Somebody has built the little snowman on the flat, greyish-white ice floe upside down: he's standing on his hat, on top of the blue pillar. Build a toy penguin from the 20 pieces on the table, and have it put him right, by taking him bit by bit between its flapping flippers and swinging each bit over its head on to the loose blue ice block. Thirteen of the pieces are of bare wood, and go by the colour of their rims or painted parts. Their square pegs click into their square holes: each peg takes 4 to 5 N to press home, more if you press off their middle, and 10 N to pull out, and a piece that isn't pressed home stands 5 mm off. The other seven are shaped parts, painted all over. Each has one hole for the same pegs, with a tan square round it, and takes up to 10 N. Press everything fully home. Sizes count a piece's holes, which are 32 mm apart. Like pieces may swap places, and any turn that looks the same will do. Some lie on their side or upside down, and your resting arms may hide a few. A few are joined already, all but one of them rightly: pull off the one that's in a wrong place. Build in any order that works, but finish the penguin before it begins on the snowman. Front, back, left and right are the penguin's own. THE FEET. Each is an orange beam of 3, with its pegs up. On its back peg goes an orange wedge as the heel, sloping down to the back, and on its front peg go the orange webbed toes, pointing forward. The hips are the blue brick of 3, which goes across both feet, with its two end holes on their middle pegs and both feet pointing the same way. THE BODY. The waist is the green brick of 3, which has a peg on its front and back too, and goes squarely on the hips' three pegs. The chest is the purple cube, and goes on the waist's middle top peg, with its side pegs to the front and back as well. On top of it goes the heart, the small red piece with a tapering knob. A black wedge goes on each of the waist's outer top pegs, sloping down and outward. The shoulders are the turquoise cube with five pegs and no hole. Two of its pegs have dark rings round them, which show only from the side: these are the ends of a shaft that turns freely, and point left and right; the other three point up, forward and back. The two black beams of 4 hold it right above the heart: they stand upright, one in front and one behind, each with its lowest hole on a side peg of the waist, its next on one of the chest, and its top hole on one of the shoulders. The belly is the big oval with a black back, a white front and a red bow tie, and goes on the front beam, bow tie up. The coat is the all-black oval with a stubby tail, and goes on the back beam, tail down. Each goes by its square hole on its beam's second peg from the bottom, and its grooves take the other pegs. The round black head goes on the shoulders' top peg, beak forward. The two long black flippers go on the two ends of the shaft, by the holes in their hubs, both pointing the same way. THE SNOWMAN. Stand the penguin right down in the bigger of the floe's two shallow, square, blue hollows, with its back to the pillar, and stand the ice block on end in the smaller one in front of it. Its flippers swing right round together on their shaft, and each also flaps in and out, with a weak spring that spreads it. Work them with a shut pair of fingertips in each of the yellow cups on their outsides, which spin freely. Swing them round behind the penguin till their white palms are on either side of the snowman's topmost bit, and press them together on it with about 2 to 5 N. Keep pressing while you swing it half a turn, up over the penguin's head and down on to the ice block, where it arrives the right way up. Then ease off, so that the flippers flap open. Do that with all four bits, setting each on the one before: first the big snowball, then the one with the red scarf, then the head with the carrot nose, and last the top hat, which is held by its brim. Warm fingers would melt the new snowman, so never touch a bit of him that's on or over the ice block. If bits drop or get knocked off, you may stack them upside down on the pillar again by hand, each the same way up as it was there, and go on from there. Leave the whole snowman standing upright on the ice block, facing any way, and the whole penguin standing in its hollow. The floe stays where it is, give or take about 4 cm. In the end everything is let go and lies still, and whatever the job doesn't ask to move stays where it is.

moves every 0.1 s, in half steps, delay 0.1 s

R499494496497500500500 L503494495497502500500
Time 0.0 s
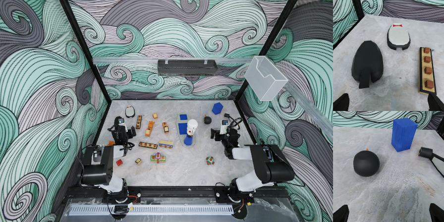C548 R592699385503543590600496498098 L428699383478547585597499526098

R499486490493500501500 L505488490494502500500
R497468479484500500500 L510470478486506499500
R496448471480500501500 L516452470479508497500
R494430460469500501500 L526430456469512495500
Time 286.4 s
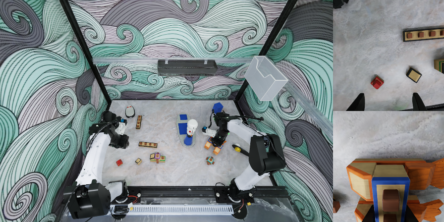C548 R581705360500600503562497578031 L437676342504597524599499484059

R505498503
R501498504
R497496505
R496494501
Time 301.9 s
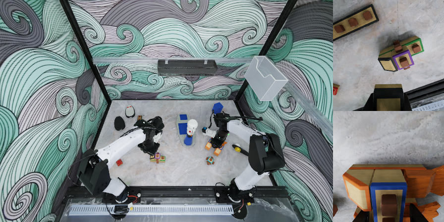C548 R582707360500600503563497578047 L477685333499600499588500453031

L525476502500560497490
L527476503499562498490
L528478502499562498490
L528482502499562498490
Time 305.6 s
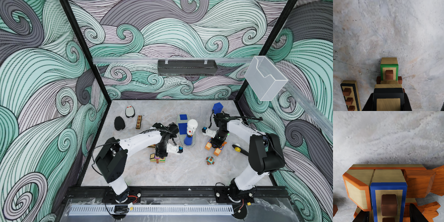C548 R582707360500600503563497578047 L492695336498600501497500400031

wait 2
L500504500
L499510498499500498490
L499516498
L497518497
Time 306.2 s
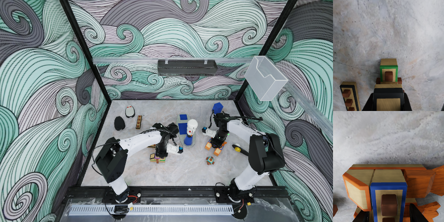C548 R582707360500600503563497578047 L492696336499600500497500400031

L500512500
L501512502
L501514502
L500516500
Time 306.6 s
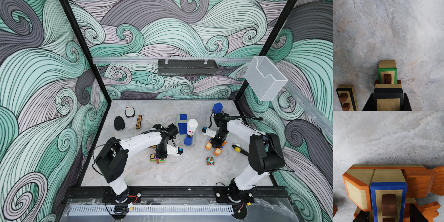C548 R582707360500600503563497578047 L492698335499600500496500400031

L500516500
L500510500
L501506502
hold
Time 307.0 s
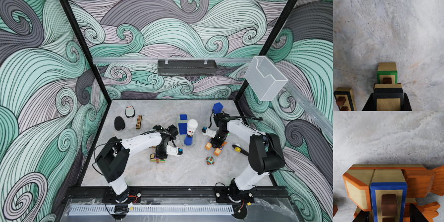C548 R582707360500600503563497578047 L492700335499600500496500400031

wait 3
L497504500
L496506501497500500490
L493508501
L494508502
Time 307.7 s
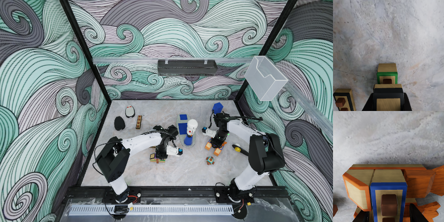C548 R582707360500600503563497578047 L492701335499600499496499400031

L493506504
L495502504
L497502503
hold
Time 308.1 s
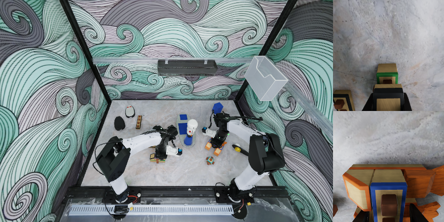C548 R582707360500600503563497578047 L492701336499600499496499400031

L496500501
L496500501
L496500501
L496500501
L496500501
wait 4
L498504501501498502490
L498510501
L498514501
L498516501
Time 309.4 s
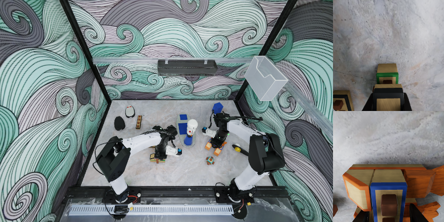C548 R582707360500600503563497578047 L491702336500600498496498400031

L498516501
L498518501
L498514501
L498514501
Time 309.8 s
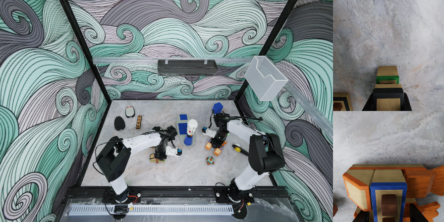C548 R582707360500600503563497578047 L491703336500600498496499400031

L498514501
L498514501
L498514501
L498514501
L498514501
L496514501
L494514500
L496514498
L496514498
L494514500
L494514500
L490510501500498506490
L484506500498496507490
L487506498498498507490
L489508496
L493508495
L496506495
L497506500500498506490
L498508504500498506490
L495508507500496506490
L492506509500498506490
L488506505
L484506503
L487508498
L488508492500498506490
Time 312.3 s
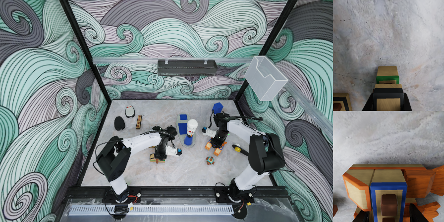C548 R582707360500600503563497578047 L491703336501600498497498400031

L493508492500498506490
L499508493501498507490
L500508500501498507490
L501506507501498507490
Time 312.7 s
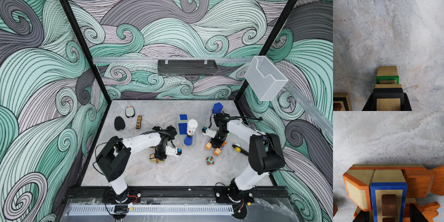C548 R582707360500600503563497578047 L491703336501600498497498400031

L495506510500498506490
L491506513
L492508512
L492510507
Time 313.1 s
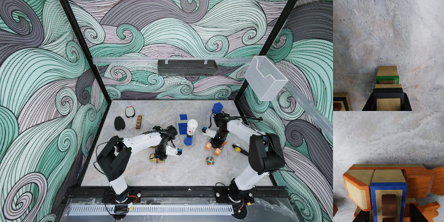C548 R582707360500600503563497578047 L491703336500600498497498400031

L494514500
L496514498
L494514500502500506490
L493514498502500506490
L493514498502500506490
L493514498502500506490
L493514498501500507490
L493514498501498507490
L492514499501498507490
L493514501502498506490
L493514501502498506490
L494514500502500506490
L493514498501500507490
L493514498501500507490
L492514499501498507490
L494504500501500504490
L497492500
L500482500501500502490
L500472500
L500472503
L501474502
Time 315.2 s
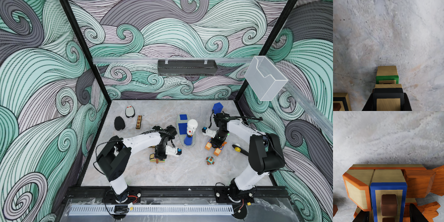C548 R582707360500600503563497578048 L491703336501600497497497400031

L501478502
L501482502
L501482504
L503482503
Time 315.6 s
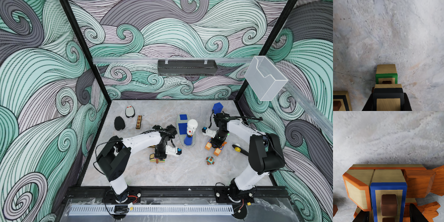C548 R582707360500600503563497578048 L491702335500600496497496400031

L503482503
L503482503
L503482503
L503482503
L501484504
L500488503
L500490500
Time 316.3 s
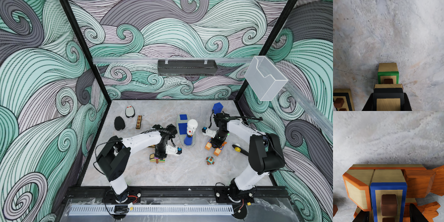C548 R582707360500600503563497578048 L491701336500600497497497400031

L500492500
L501492502
L503492500
L503492500
L503492500
L503494500
L503492500
L503494500
L503494500
L503496500
L502498499
L502502499504500499490
L503504497
L502504499
L502504499
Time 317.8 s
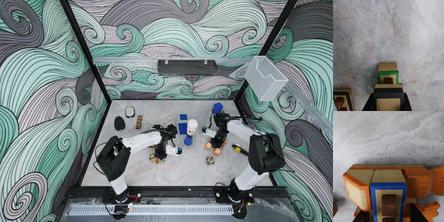C548 R582707360500600503563497578048 L491701336499600497497497400031

hold
hold
hold
hold
hold
